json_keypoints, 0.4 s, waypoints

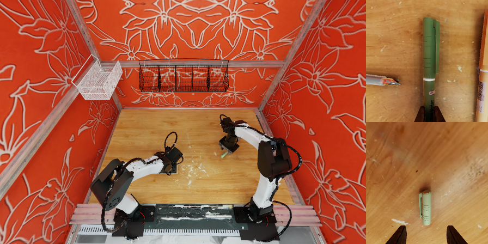R 333 -209 52, -1 0 -100, -75 -67 1, 45. L 236 150 17, 33 3 -94, 3 -100 -3, 9. Camera -127 53 880, 64 1 -76, 1 -100 -1
{"right": {"points": [335.1, -208.6, 172.4, 357.8, -186.9, 52.1, 309.0, -230.5, 52.8]}, "left": {"points": [195.9, 145.4, 130.2, 236.3, 134.9, 16.7, 235.4, 164.3, 17.5]}}

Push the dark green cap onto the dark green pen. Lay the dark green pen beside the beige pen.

{"right": {"points": [335.9, -209.1, 171.3, 359.8, -187.1, 51.2, 310.9, -230.7, 51.3]}, "left": {"points": [201.1, 141.0, 127.0, 244.5, 131.6, 15.0, 244.3, 151.9, 15.1]}}
